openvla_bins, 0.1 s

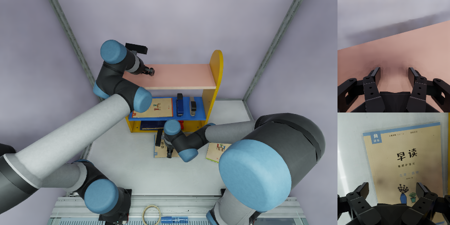R 11 217 922, -2 53 84, 13 -84 53, 84. L -117 -205 771, 23 -2 97, 94 26 -22, 50. Camera 898, -1 -64 -77

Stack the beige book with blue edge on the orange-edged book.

128 128 128 128 128 128 252 128 128 128 128 128 128 151
